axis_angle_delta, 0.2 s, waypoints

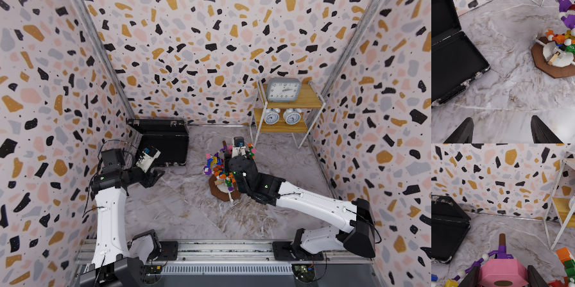R 304 -20 311, 96 15 -24, 16 -99 1, 43. L 257 287 239, 62 -46 -64, -61 -80 -1, 58. Camera -129 62 879, 64 -2 -77, 0 -100 2

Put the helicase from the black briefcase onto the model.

right position: 0.0 0.0 -0.8; rotation: -0.56 0.65 -0.51 0.3; gripper: 0.0
left position: -0.1 -0.1 0.0; rotation: 0.01 0.18 0.98 0.3
